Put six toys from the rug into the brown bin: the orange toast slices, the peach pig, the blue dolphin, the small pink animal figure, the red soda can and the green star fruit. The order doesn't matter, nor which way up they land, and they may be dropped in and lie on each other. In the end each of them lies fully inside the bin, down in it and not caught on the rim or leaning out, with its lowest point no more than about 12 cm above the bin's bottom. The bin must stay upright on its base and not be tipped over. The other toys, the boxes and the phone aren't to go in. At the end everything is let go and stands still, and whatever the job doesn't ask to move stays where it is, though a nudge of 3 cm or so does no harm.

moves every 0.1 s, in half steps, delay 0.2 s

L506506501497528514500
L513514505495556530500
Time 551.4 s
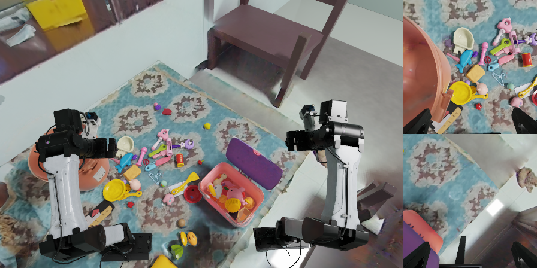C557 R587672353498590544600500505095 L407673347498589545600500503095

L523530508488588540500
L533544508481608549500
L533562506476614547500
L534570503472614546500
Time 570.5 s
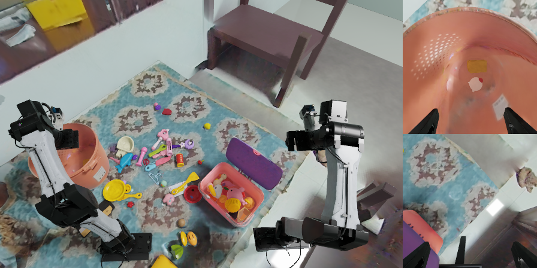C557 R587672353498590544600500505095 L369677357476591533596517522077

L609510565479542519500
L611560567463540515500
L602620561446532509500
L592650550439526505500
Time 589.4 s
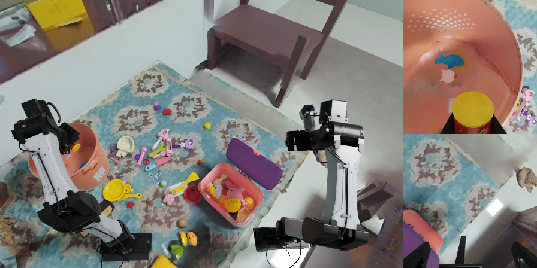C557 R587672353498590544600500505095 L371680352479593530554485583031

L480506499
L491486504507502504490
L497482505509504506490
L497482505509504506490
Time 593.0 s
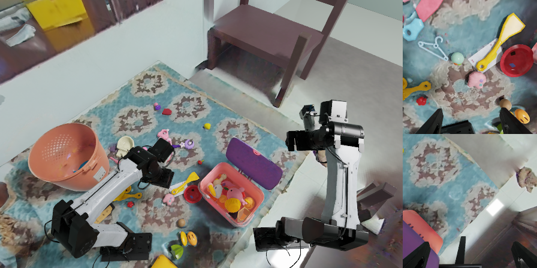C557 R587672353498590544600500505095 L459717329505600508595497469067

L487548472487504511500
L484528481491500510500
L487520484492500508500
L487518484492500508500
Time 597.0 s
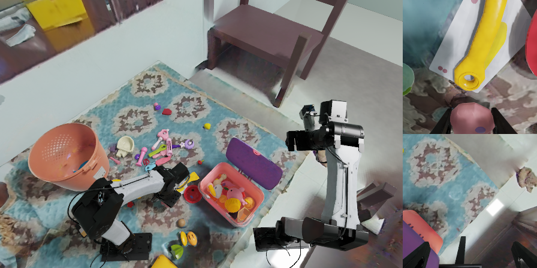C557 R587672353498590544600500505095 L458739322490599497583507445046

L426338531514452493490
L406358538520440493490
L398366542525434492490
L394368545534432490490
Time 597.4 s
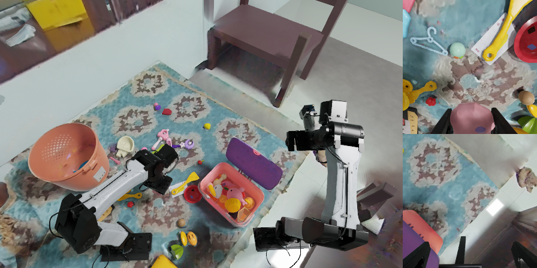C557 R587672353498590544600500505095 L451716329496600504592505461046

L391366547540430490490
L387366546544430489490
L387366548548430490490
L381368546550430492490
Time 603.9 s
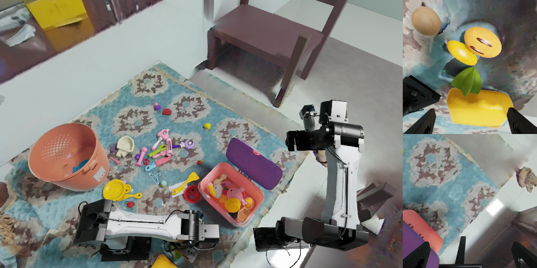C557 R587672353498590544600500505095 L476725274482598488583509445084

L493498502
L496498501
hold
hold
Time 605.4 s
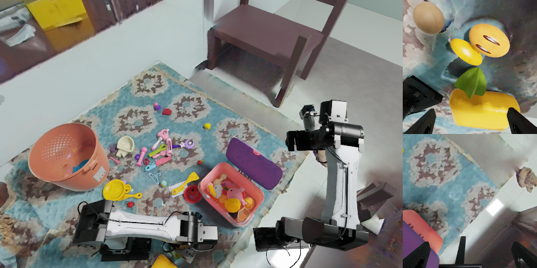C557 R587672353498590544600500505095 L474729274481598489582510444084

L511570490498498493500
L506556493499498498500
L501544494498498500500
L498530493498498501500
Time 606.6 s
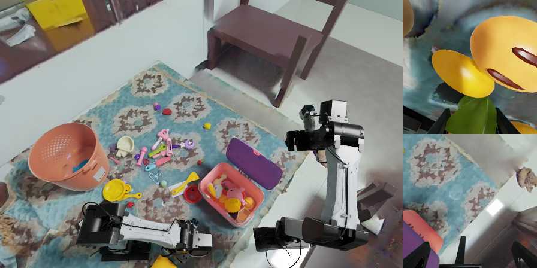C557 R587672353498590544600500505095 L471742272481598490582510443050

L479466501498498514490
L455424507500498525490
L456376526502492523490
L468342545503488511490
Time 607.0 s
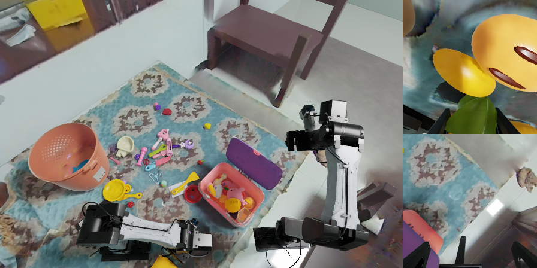C557 R587672353498590544600500505095 L470741272478597490581512443050

L473340582508472494490
L467356611514462485490
L444380630520450485490
L433394634525448484490
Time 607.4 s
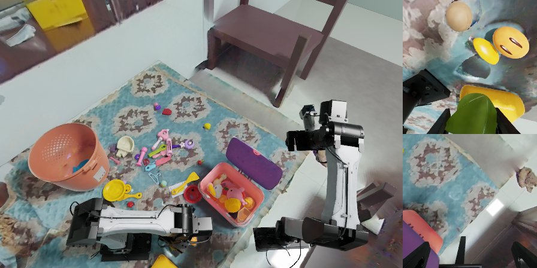C557 R587672353498590544600500505095 L469718283483598488591510459050

L419400630531444483490
L412402626535444482490
L403400622542442482490
L398398618545440485490
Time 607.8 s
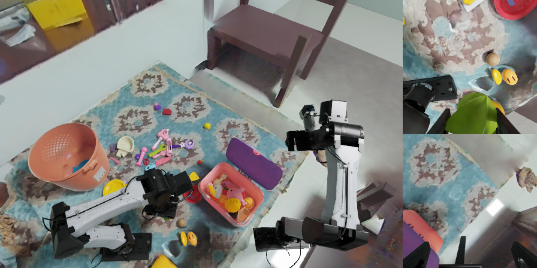C557 R587672353498590544600500505095 L461706302496600495600504491050

L391394611551440488490
L386392607551442492490
L376390598552442497490
L371388595553442501490
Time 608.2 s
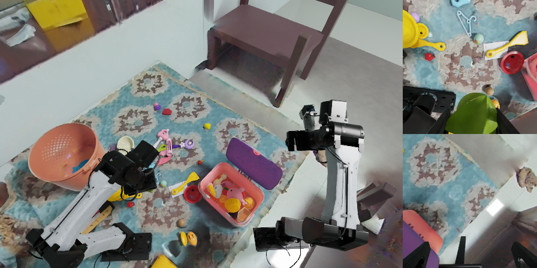C557 R587672353498590544600500505095 L445691320503599517595492531050

L364390587554446508490
L359392584551448511490
L349402581544450513490
L344412578539450516490
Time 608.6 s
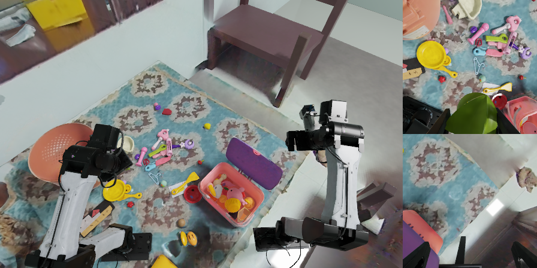C557 R587672353498590544600500505095 L421676334492591540575479563050

L340438571528456513490
L337460564520462511490
L343500559506470501490
L354534556498478493490
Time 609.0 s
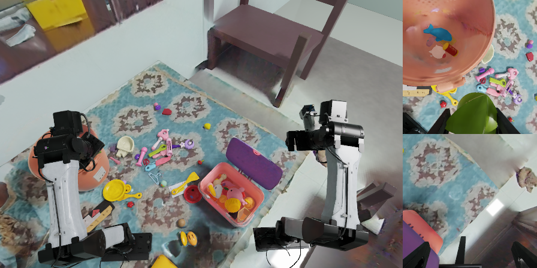C557 R587672353498590544600500505095 L398669342477587543555475580050

L375562546491486485490
L389574538490490481490
L421550525495492488490
L446522517501494496490
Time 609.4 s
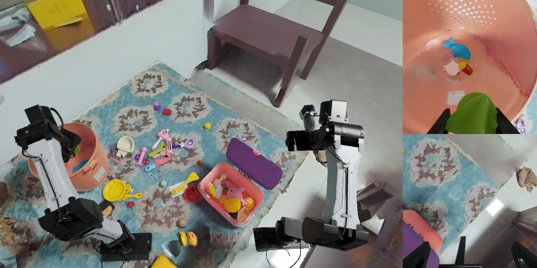C557 R587672353498590544600500505095 L373683348479594527535482592050

L471490515507500504490
L482472514513502507490
L484470514512502509490
L484474513510502509490
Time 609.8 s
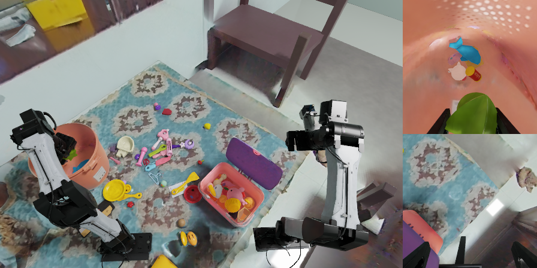C557 R587672353498590544600500505095 L368689349483596522531484594050

L486474513510504509490
L486474513510504509490
L487478511509502506490
L492484506507502504490
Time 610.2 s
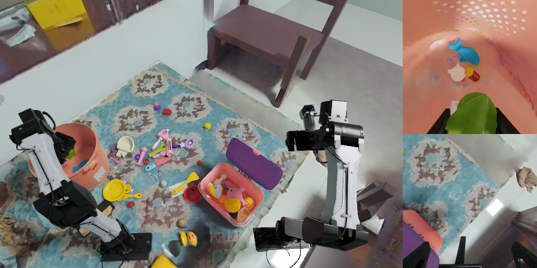C557 R587672353498590544600500505095 L367688349482595524531483593050

L497492503
hold
hold
hold
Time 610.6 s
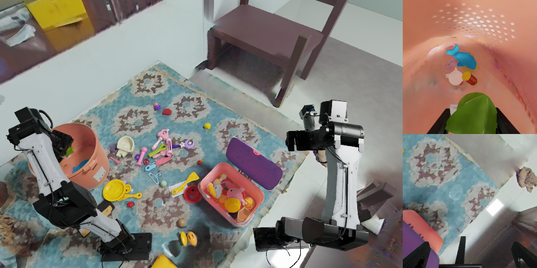C557 R587672353498590544600500505095 L365686350480594526532481593050

hold
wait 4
L503496497500500502540
L503494497500500502540
L513478483500500500538
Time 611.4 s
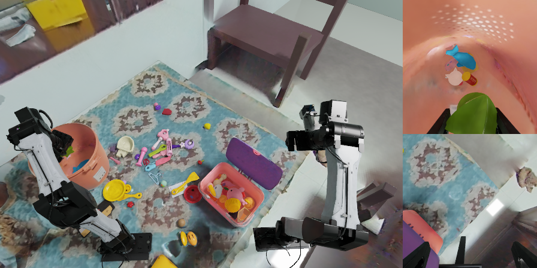C557 R587672353498590544600500505095 L366686350480594527533481593053

L524466471500500500508
L533438461503500503500
L537416454509500506500
L527422466512500509500
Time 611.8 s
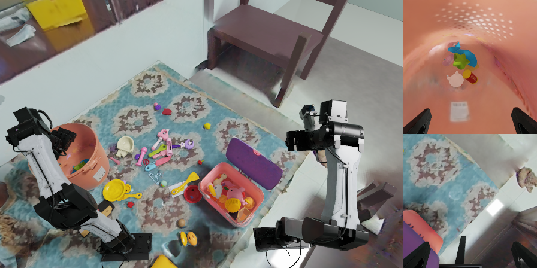C557 R587672353498590544600500505095 L368682348479594528533480592094

L518442480510500509500
L508476492
hold
L500506502
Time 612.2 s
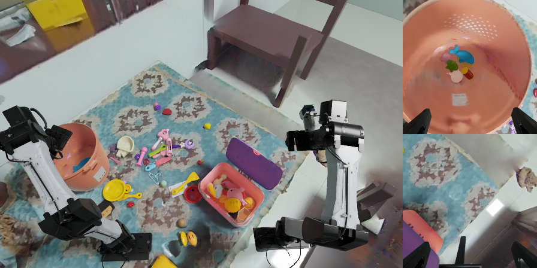C557 R587672353498590544600500505095 L371671344474590535534475591094

L500506502
L500506502
L497506503
L497506503
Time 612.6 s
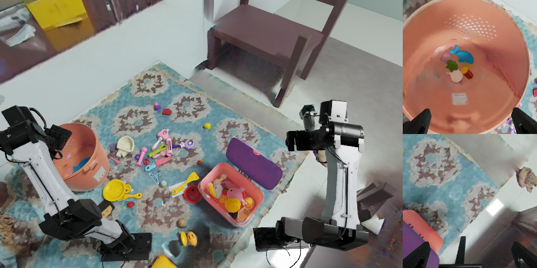C557 R587672353498590544600500505095 L371670343474590535534475591094

L498504501
hold
hold
hold
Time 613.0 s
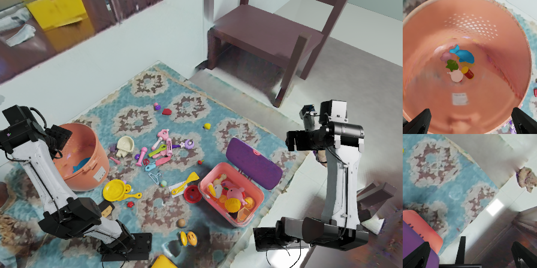C557 R587672353498590544600500505095 L371671344474590534534476591094

hold
hold
hold
hold
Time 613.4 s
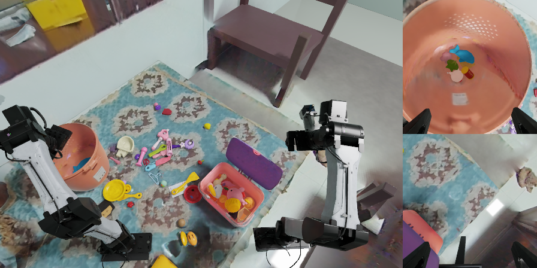C557 R587672353498590544600500505095 L371671344474590534534476591094

hold
hold
hold
hold
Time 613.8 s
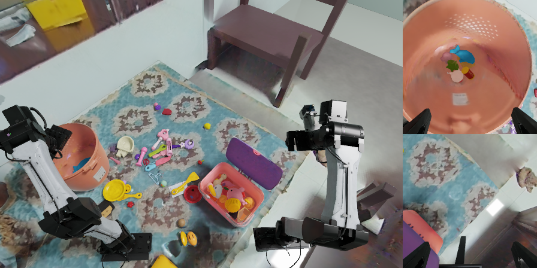C557 R587672353498590544600500505095 L371671343474590534534476591094

hold
hold
hold
hold
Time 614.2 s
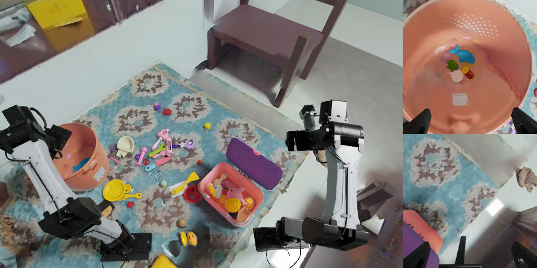C557 R587672353498590544600500505095 L371671343474590534534476591094

done
